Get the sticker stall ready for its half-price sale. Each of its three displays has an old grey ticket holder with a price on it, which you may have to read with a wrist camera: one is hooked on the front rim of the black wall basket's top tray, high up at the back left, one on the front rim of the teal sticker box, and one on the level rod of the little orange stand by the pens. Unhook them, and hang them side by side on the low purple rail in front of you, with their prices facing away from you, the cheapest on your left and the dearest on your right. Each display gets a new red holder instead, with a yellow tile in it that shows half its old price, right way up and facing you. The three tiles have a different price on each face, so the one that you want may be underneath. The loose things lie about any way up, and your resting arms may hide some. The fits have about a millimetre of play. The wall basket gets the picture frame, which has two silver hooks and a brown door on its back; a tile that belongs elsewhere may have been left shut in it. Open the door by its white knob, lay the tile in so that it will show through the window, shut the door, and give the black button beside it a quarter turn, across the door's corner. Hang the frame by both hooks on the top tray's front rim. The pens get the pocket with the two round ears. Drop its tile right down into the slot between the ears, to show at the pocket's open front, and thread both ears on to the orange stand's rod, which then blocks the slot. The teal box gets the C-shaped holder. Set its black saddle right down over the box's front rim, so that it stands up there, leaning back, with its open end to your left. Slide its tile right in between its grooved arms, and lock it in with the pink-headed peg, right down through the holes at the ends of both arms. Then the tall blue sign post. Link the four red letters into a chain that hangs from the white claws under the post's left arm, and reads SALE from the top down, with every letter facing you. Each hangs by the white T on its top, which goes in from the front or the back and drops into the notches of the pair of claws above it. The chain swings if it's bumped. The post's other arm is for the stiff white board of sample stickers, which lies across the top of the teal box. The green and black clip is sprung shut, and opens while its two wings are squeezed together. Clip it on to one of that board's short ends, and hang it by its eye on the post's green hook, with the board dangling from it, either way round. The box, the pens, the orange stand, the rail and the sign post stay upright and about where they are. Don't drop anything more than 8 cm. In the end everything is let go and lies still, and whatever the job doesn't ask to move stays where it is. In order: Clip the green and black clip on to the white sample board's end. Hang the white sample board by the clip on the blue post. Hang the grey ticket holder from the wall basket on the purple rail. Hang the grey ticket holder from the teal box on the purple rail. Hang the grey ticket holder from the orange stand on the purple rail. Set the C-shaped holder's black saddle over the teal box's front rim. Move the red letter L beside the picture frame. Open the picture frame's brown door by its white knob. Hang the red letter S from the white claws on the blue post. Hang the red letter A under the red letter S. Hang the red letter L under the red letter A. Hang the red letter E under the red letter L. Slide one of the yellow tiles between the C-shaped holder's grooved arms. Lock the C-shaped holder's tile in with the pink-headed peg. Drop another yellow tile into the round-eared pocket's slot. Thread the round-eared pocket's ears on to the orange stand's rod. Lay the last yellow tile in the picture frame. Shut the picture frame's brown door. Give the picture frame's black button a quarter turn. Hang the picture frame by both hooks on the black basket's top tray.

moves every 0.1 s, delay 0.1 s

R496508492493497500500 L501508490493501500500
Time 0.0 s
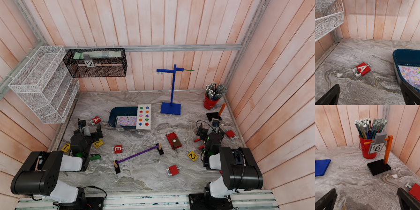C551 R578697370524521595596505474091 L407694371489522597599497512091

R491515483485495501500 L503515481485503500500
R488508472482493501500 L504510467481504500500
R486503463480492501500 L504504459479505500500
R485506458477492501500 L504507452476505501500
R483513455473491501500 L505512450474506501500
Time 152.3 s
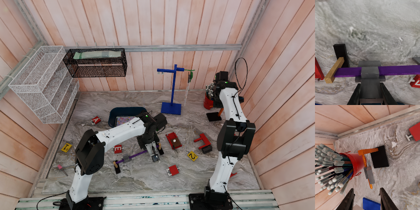C551 R592678397533587537485544411038 L491705340499600502408500460028

L502503502
L501503501
L501502501
hold
hold
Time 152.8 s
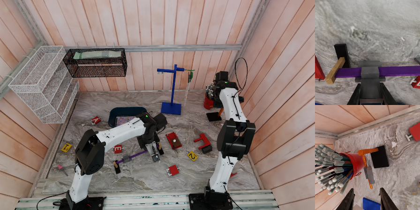C551 R592678397533587537485544411038 L491705340500600503408501460028

hold
hold
L500501500499499500514
L500500500499499500510
L500500500500499500506
hold
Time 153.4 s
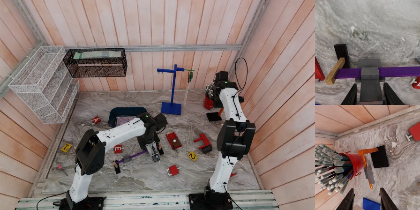C551 R592678397533587537485544411038 L491706340500600503408501460039

hold
hold
hold
L499495501
L499492501
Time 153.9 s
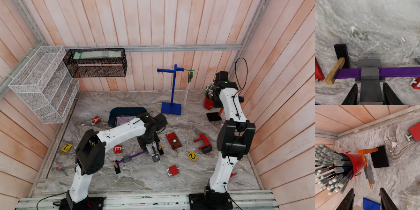C551 R592678397533587537485544411038 L491706340499600502408500460038

L499483501
L500473500
L500467500
L498466498
L495477496
L494488495
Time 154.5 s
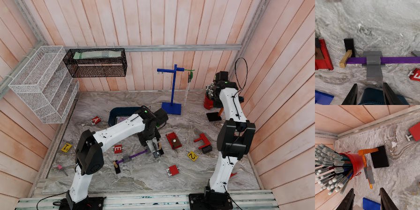C551 R592678397533587537485544411038 L493696341502600504409503460038

L494496494498501502500
L496497496
L498497498
L498497498
L499497498
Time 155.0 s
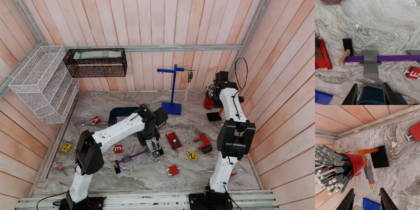C551 R592678397533587537485544411038 L492695340500600503409501459038

L499497499
L500497499
L500497500
L500497500
L500497500
L500497500
L500497500
L500497500
L500497500
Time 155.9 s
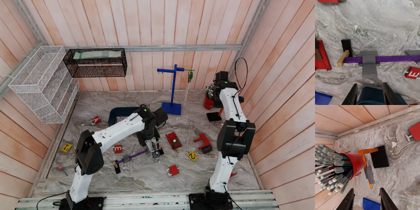C551 R592678397533587537485544411038 L491695340500600502408500460038

L500498500
L500498500
hold
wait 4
R496501498502499500500
R493503497504499500500
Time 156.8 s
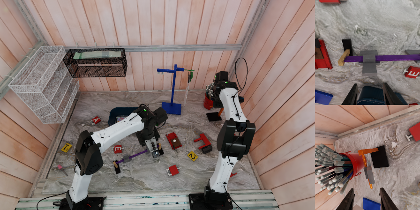C551 R592678397533587537485544411038 L491694340500600503408501460038

R491501496506499500500
R489493500509498500500
R489488504510498499500
R489488505510499500500
R489491504509499500500
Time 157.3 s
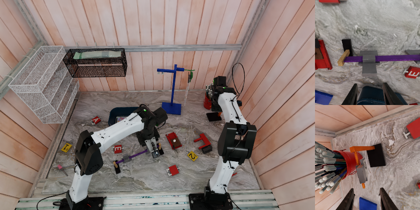C551 R590682394533586540487546412038 L491694340500600503408501460038

R492492503507500500500
R495491503506500500500
R497490505506501500500
R498491503505501500500
R498492502504501500500
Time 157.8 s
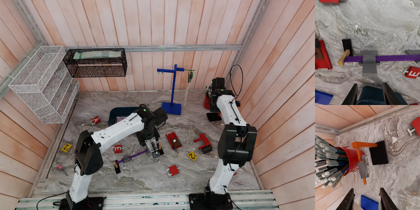C551 R588682395532584544488550414038 L491694340500600503408501460038

R498491501503501500500
R498492501
R499495501
R500497501
hold
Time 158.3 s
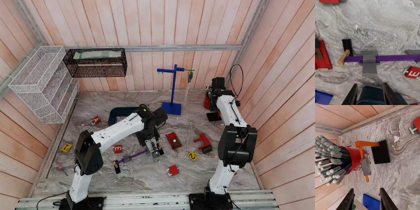C551 R587680395533583546487552415038 L491694340500600503408501460038

hold
R500504500496500501500
R500510500491500501500
R502514507490500501500
R503522511489500501500
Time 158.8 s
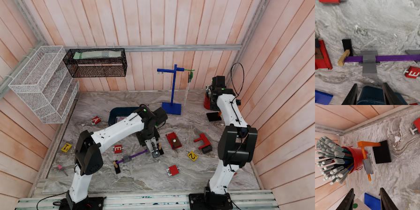C551 R588677396533582546487552416038 L491694340500600503408501460038

R502529510489500502500
R502527507490500501500
R502522506492500501500
R503519505493500501500
R504521503494500501500
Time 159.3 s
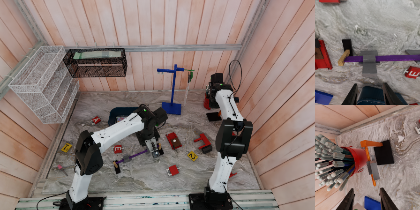C551 R588681401532585541487548413038 L491694340500600503408501460038

R504523502494500501500
R505524501494500501500
R504524502495500501500
R503522502495500501500
R502520502495500501500
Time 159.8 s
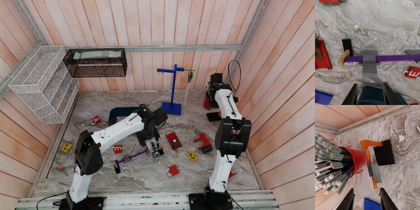C551 R588683402532586540487546412038 L491694340500600503408501460038

R502519501495500501500
R503519500495500501500
R503517500496500501500
R502516500496500501500
R502514500496500501500
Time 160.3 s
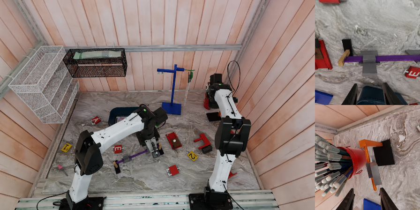C551 R588685402532586539487545412038 L491694340500600503408501460038

R502510500
R502504500
hold
R499497500
R498498499
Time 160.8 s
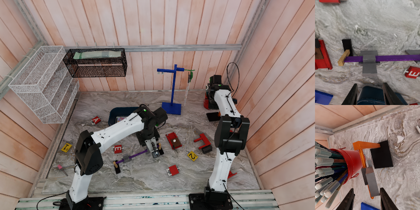C551 R589688403532587537486543411038 L491694340500600503408501460038

R498499499
R498499499
hold
hold
hold
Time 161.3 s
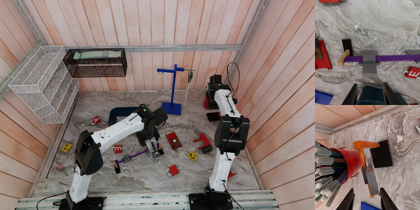C551 R589688402532588536486542410038 L491694340500600503408501460038

R500499500501499500469
R500499500501500500469
R500499500501500500485
hold
hold
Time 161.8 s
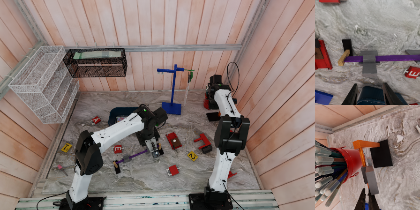C551 R589688402531588536486542410004 L491694340500600503408501460038

hold
hold
hold
R499496499
R498492498
R498485495
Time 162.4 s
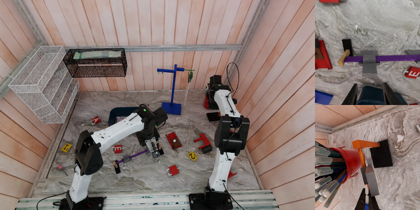C551 R589689402531588536486542410004 L491694340500600503408501460038

R499477493
R499470490
R499465490
R500462488
R501462486
R500472488
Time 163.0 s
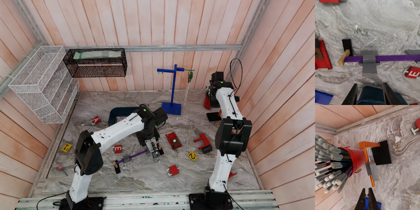C551 R589680400531587538486543411004 L491694340500600503408501460038

R500483490
R500492492
R500495495
R500495497
R501494497
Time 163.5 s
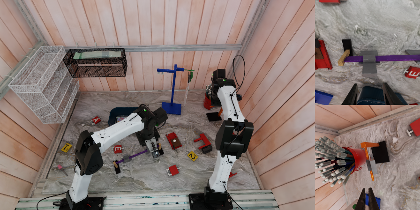C551 R588675398531587537486543411004 L491694340500600503408501460038

R501494499
R501495499
R501497500
hold
hold
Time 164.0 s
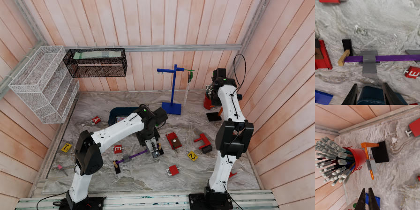C551 R589674398531588537486543411004 L491694340500600503408501460038

R500499500500500500525
R500499500500500500525
R500499500500500500514
hold
hold
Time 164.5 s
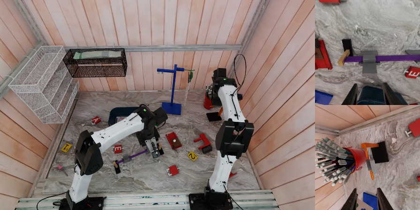C551 R589674397531588537486543411029 L491694340500600503408501460038

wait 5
R497504501500500500506
R494507501500499500506
R493509502
R493511502
R492511502
R490511503
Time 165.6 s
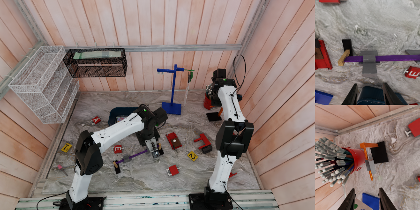C551 R589675397531588536486542410035 L491694340500600503408501460038

R490511503
R493508502
R496505501
R497503501
R497503501
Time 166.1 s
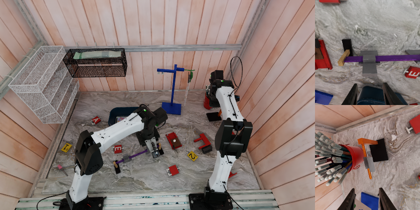C551 R586678398531588536487542410035 L491694340500600503408501460038

R497503501
R497503501
R498503500
hold
hold
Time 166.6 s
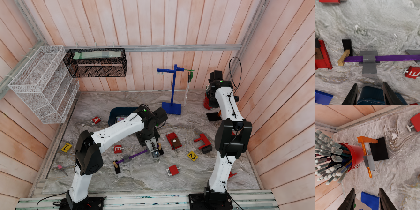C551 R585678398530588537487542410035 L491694340500600503408501460038

hold
hold
hold
hold
hold
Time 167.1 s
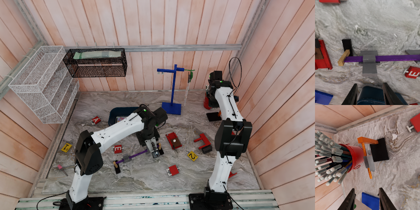C551 R586678398531587537486543411035 L491694340500600503408501460038

R507500499
R513500498
R517500498
R517500498
R516500498
R512500499
R509500499
R508500500
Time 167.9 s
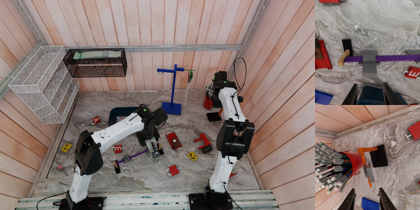C551 R592678397533587536486543411035 L491694340500600503408501460038

R509500500500498501500
R506500500
R504500500
hold
hold
